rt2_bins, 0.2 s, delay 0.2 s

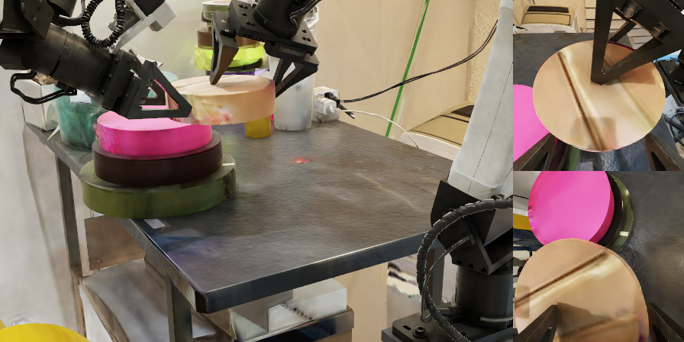R 314 -240 177, 47 23 -85, -10 -95 -31, 80. L 324 -140 163, -9 -87 -49, -100 8 5, 86. Camera -459 160 350, 84 -44 -32, -48 -88 -3

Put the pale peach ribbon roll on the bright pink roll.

0 146 133 128 129 130 144 37 146 132 130 127 126 143 23
